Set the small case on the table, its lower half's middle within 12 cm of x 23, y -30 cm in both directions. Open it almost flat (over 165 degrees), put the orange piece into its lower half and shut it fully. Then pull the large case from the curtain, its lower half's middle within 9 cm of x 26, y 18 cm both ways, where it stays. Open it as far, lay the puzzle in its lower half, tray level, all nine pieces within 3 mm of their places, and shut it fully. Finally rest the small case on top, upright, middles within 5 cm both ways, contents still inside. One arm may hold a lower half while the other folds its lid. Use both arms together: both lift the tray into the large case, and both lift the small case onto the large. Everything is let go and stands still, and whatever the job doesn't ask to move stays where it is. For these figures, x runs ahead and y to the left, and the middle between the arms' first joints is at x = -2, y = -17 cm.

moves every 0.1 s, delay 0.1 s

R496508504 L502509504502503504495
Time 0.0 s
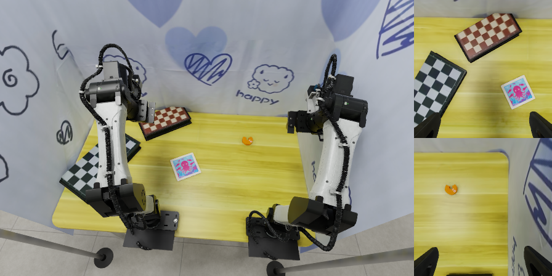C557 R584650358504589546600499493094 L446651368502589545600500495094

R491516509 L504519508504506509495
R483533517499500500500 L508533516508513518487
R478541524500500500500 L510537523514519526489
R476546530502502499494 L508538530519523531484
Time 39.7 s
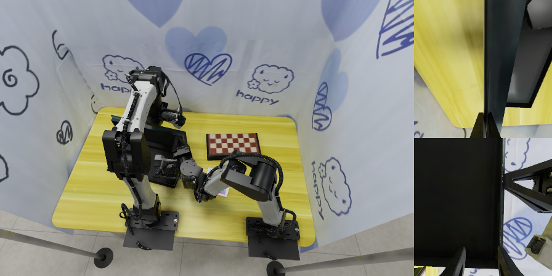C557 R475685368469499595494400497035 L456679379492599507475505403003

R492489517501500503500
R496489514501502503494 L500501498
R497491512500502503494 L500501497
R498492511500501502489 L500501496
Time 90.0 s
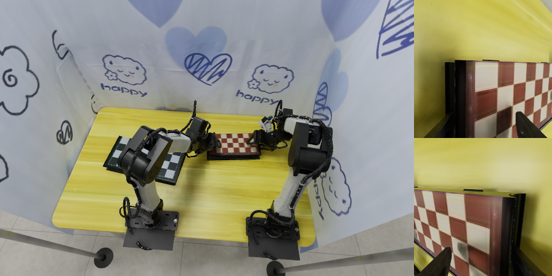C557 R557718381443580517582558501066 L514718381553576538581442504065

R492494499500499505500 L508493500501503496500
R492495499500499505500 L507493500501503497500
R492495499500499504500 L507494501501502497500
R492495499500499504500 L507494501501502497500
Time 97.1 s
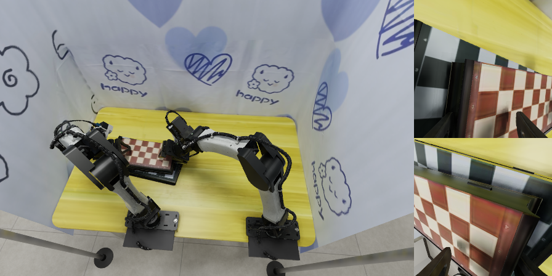C557 R462705355441580504580560501066 L419702363551574543583444499066

R487482547523510506500 L521513465480500488500
R492488545522511503500 L519515465481500489500
R499492542520511499500 L516515466481500491500
R505497540518512496500 L513514466481500492500
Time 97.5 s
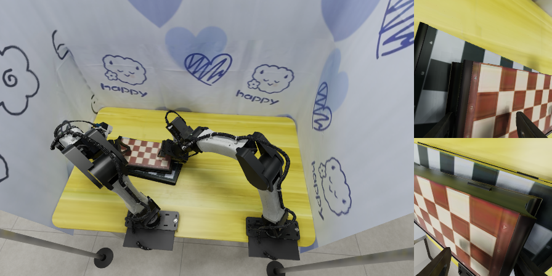C557 R460706356439579506579561502066 L417704364550575544584445498066

R513496540518512496500 L507511466481500492500
R521496540518511496500 L501510466481500491500
R527494540518511496500 L496508467481501491500
R529488540518511497500 L492504466481501492500
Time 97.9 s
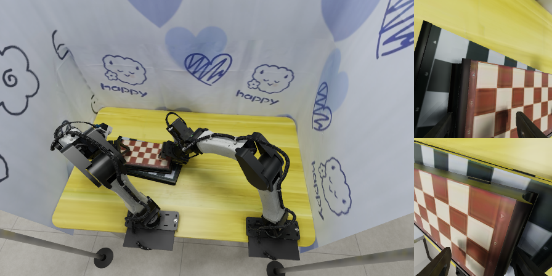C557 R462708355440580505580560501066 L415706365550575544584445498066

R523480543520511498500 L501502464481501491500
R519481542519511498500 L511504462480501490500
R513480541519510498500 L518506461479501489500
R512480540519509498500 L518506462478501489500
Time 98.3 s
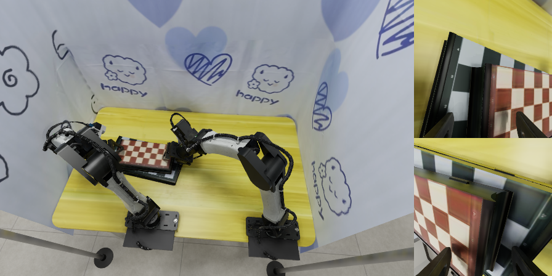C557 R465709356441581505581559500066 L410705365548575546585447497066

R512480540519509498500 L518506462478501489500
R512480540519510498500 L518506462478501489500
R511482538518510498500 L517505465480501490500
R509486532516509497500 L516502469482501491500
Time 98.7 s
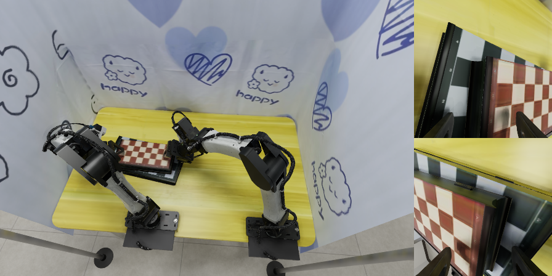C557 R466707359440579509580560502066 L410706363550575543583445500066

R508493525513508496500 L516500474485502492500
R508500518509507495500 L516498479488502493500
R508503514506506495500 L515497484491501493500
R507503510505505496500 L513496488493500494500
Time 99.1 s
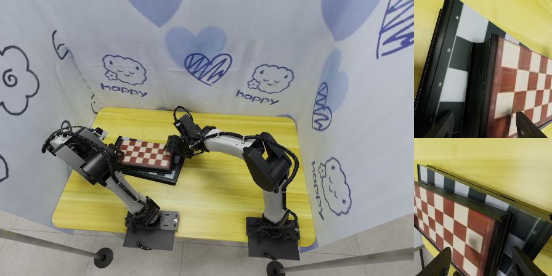C557 R466704364439577518579561505066 L412708358552578535582443504066

R505503507503504496500 L511496492495500494500
R504503505502503497500 L508497495497500496500
R502503502 L505497497499499497500
R501502500 L503498499
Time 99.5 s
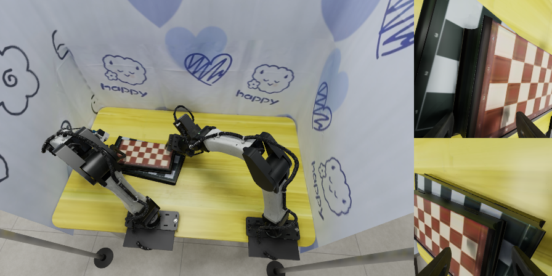C557 R468704366442578524581558505066 L414707356555577531580440507066

R500502498
R499502498
R499502498
R499502498
R499502498
R499501498
R500501498
R500501498
R500501498
R508491498498500495505 L493490502501500505504
R515482497498500490505 L485479503501500511500
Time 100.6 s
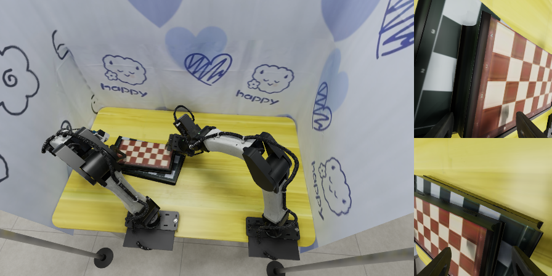C557 R468704366443579524582558504067 L415707356556577531579439507066

R516464498498500483509 L482463503502500518510
R516449499499499479507 L480449503502500524508
R515454498499499479507 L486453500501501522507
R517477493496499478500 L491464498499501518500
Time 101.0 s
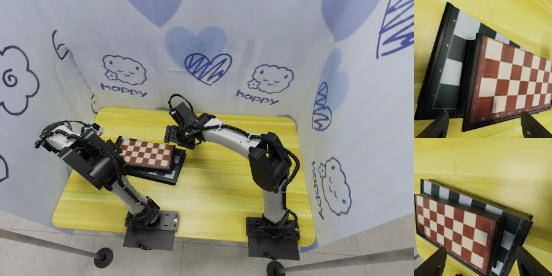C557 R469688369450583526586551504077 L410696357543583536587452506077

R519512487493499479500 L495483498496501511500
R517530487491499482500 L497494499495501506500
R514529489493499486500 L495497501496501505500
R508520494496499491500 L494496502498501505500
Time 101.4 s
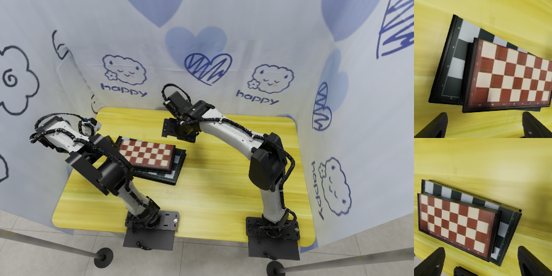C557 R472683368460588525591540503080 L410690356536586535591459507079

R505515497498499493500 L494496503499502506500
R503514498498499494500 L494496503499502506500
R502512498498499495500 L495497503499502505500
R500507499499499497500 L496498502499501503500
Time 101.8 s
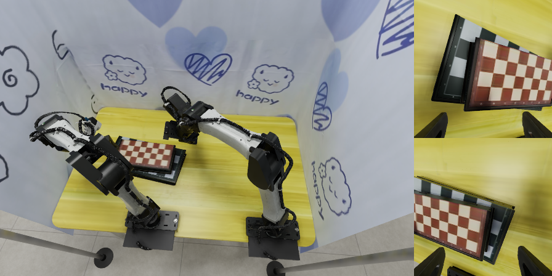C557 R473686367465591522594535503080 L409690356534588534592461507079

L498499501
R499496501
R499495501
R499497501
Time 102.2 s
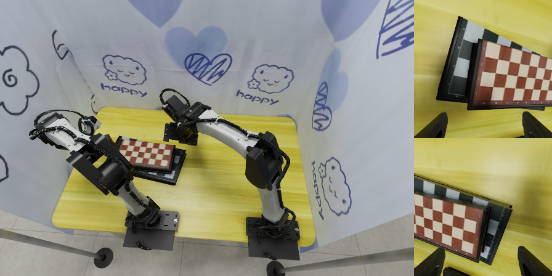C557 R474688366467592521594533504080 L408689356532589533593464507079

R499497501
R499498500
hold
hold
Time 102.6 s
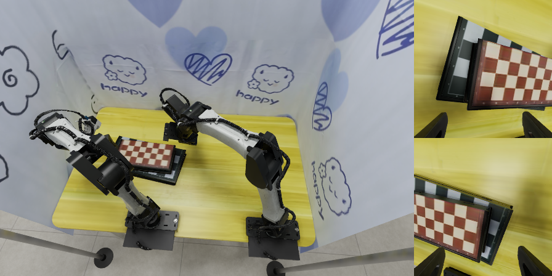C557 R473687367467592522594533504080 L408689356532589533593464507079

hold
hold
hold
hold
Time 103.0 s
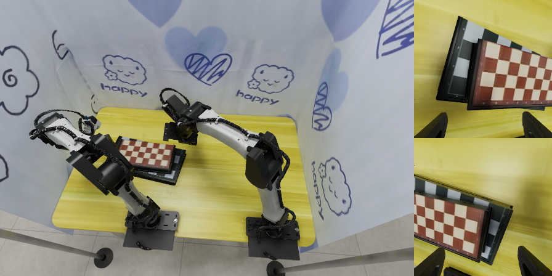C557 R473687367467592522594533504080 L408689356532589533593464507079

hold
hold
hold
hold
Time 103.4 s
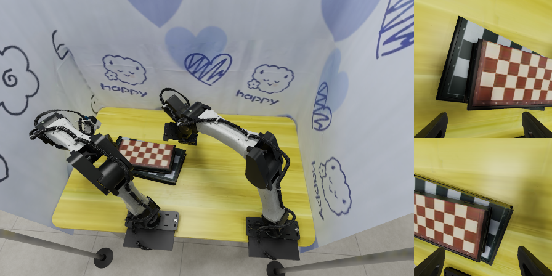C557 R473687366467592522594533504080 L408689356532589533593464507079

hold
hold
hold
hold
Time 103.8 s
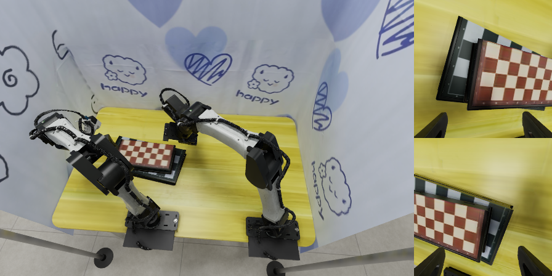C557 R473687366467592522594533504080 L408689356532589533593464507079

done
